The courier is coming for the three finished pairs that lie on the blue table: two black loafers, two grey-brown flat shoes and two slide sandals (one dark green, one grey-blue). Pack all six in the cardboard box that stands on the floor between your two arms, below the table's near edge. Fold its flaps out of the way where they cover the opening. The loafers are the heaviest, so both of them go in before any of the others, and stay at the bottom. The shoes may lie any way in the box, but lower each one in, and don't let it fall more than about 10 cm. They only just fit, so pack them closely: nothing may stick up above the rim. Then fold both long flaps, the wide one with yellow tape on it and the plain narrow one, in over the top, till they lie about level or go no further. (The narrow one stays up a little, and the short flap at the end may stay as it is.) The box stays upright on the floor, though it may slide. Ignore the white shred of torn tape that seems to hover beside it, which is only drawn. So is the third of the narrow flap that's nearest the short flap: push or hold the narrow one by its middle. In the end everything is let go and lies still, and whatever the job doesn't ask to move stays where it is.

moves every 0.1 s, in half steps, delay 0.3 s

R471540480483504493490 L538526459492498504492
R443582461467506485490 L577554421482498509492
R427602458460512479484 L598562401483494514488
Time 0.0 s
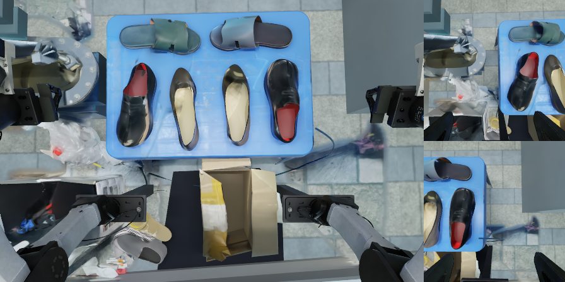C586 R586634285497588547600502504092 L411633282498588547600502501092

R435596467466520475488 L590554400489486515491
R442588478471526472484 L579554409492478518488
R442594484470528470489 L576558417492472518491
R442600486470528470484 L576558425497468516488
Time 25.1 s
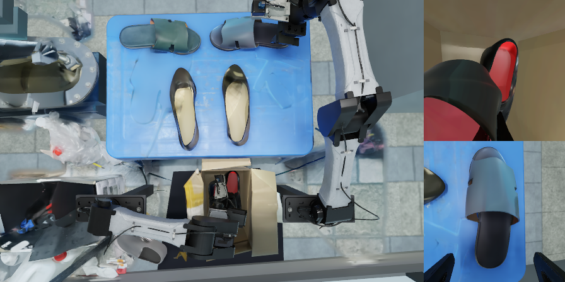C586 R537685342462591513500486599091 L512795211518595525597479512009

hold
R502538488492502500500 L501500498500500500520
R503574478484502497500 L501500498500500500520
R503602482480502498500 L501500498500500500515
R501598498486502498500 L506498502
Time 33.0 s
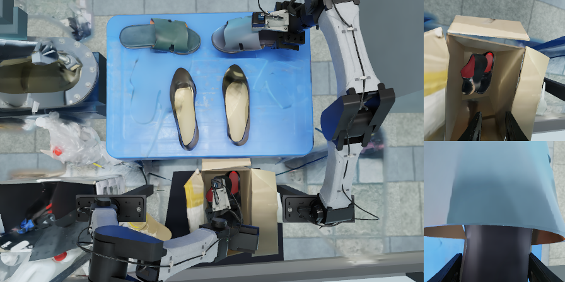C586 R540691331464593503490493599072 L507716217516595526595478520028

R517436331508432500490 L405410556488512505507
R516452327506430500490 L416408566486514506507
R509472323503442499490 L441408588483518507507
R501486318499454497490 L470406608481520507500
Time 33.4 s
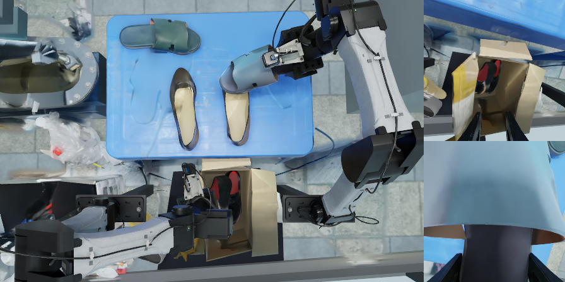C586 R544676307464593498461487591072 L488698227514596523596481522031

R486510317497456495490 L502408622480524504507
R480528322498456493490 L511422625479528508505
R477548332502450494490 L530470637476530509508
R477560338504446495490 L546504653477530507506
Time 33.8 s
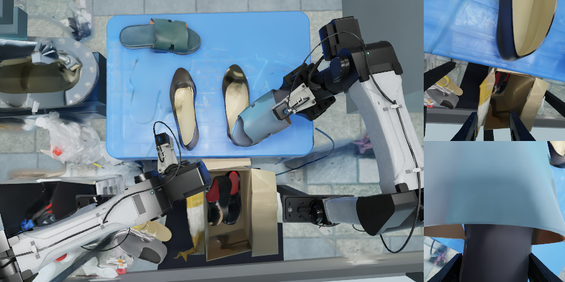C586 R545672279467594489440488579072 L476682247506599515596490527040

R486570332500444494490 L561532641477526505500
R492576324497446491490 L569542622480524502500
R486594345502438494490 L557528572488518498500
R476610371507432498490 L538514533493512496500
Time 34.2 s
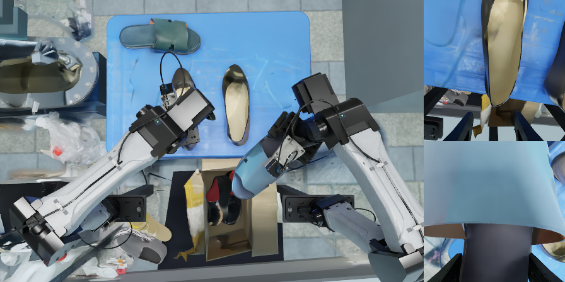C586 R539679252473594481420488558072 L479680272497600502598502521048

R464618388506442495490 L521500507495508494500
R461618389502452492490 L520498504498506493500
R450614398500466487490 L516502503497504495500
R443614407499474483490 L516504503497502495500
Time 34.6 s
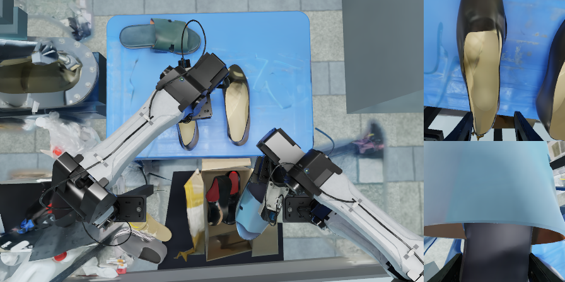C586 R531695231478595479404482521072 L484684281496600498599504514048

R443614415500480481490 L514504502
R448612419502482482490 L510506501
R451610430503490484490 L506504500
R448608440503496490490 L504502501
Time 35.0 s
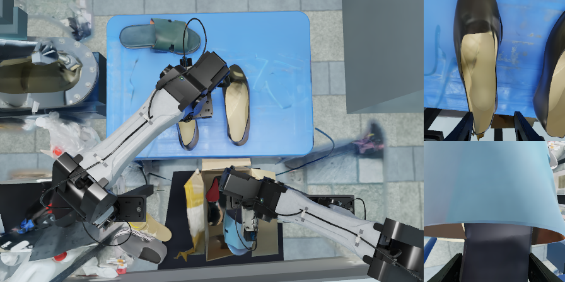C586 R516713216484596476401483498072 L485683281498600498599503513048

R492634479502502492490
R536658513502504492490
R562658524502504488490
R576650518502502482490
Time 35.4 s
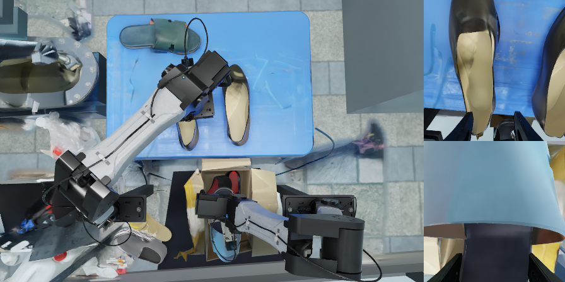C586 R504732206486596476402484491072 L486684281498600497599502513048

R560628508500498485490
R543616503500498492490
R530610503
R527606502
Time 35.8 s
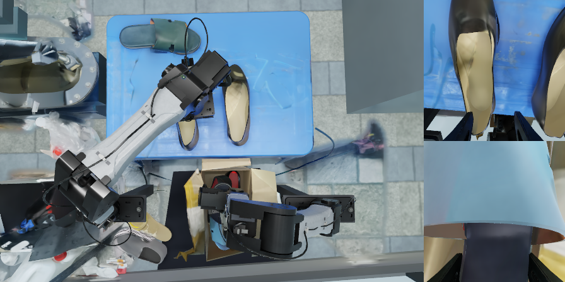C586 R509757208488596476401486493072 L486684281498600497599502513048

R531600501499500496490
R531596501
R520580502501500498490
R511568504501500503490
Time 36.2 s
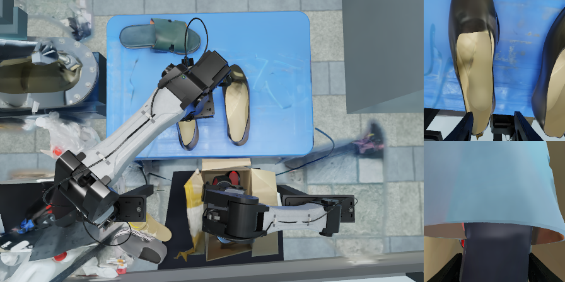C586 R509776208486596477401484493071 L486684281498600497599502513048

R512538502
R523518501
R531504501500500494490
R529504501500500494490
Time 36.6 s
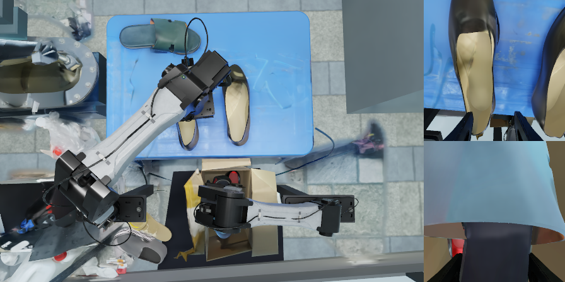C586 R506788208482596477402480493071 L486684281498600497599502513048

R529504501500500494490
R529504501500500494490
R529504501500500494490
R525502501
R516500501
R511500499
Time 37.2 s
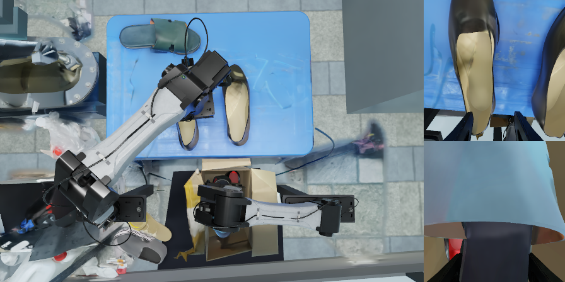C586 R507788208483596477402481493071 L486684281498600497599502513048

R504500499
hold
hold
hold
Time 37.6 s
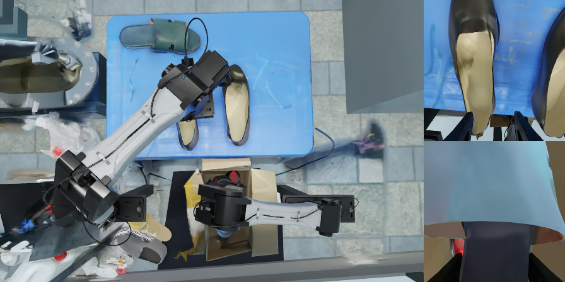C586 R509789209484596477402482494071 L486684281498600497599502513048

R502500501500500500514 L489534488497500503500
R502500501500500500512 L477566478494502506500
R500500500500500500510 L472596475492502506500
L477602480494502505500
R491482503501500503500 L491580495499502502500
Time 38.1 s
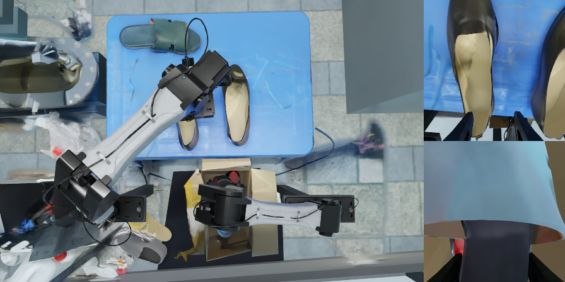C586 R509788208484596477402482493082 L486688281498600497599502513048

R482464503501500504500 L497564503499502502500
R474428504502498507500 L496538501
R454394507503498511500 L491524495
R445374508502498513500 L487514489
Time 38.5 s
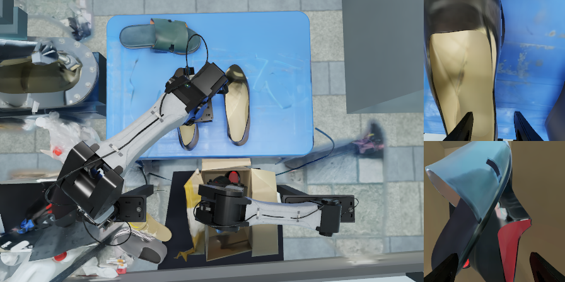C586 R511788208486596476402484493082 L486701281499600498599501512048

R454372507503500511500 L488514490
R462362507501500509500 L488514490
R465350506502500507500 L487514489
R465340506503500511500 L490510493
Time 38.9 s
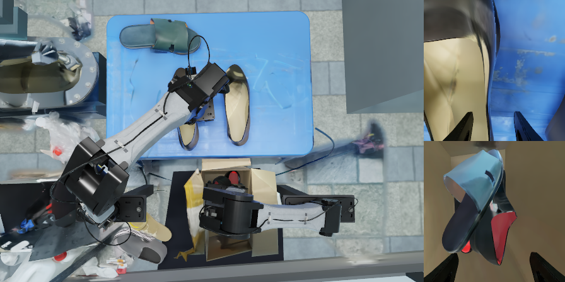C586 R508771208485596477402483493082 L486702282499600498599501512048

R465336506502500513500 L492504498
R492340504503500505500 L497500501500500500460
R512342502501500498500 L497500501500498500460
R506394502 L497500501500498500474
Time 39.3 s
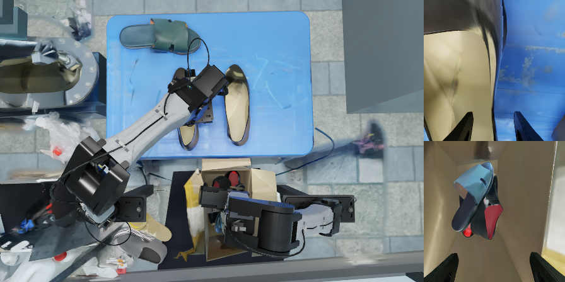C586 R506746209486596476402484493082 L485704280498600496599503511048

R486444504501500509500 L497500501500498500490
R482480503501500509500 L497500501500498500495
R484486503502500507500
R487486502
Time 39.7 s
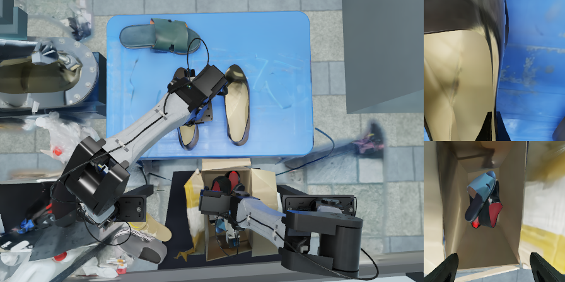C586 R510729208489596476401487493082 L485704280498600496599503511005

R489486503
R489486503 L508464509503500497496
R489488503 L515430519506500495496
R491494503 L510396514506500495496
R495498503 L508374509506500495496
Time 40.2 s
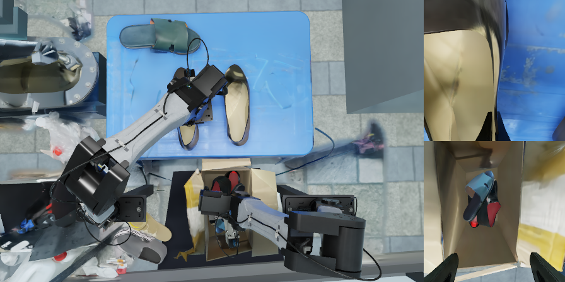C586 R509727208487596476401485493082 L485704280498600496599503512005

R495498503 L507400504506500494496
R495498503 L513426512512500489496
R495498503 L514448515512500489496
R495498503 L512458510509500490496
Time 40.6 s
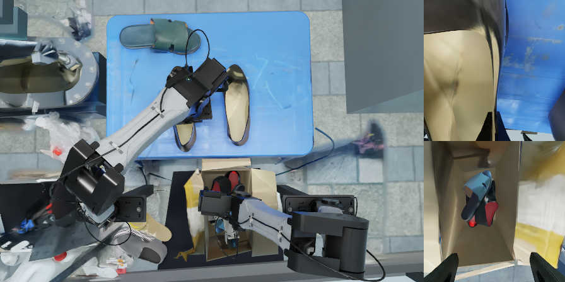C586 R509727209487596476401485493082 L483693279494599491599507512004

L513458511511500491496
L514458509509502492496
L512462508509502492496
L509474505508502494496
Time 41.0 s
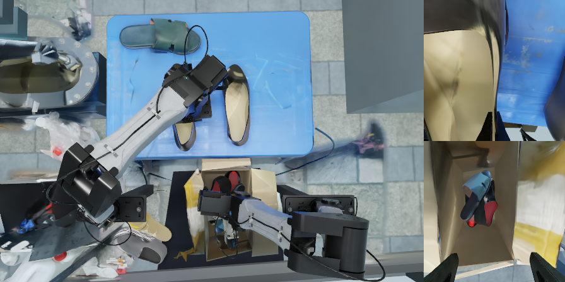C586 R508727209486596476402484492082 L483691280495600493599506512004

L504488499
hold
L501504498
L500504500
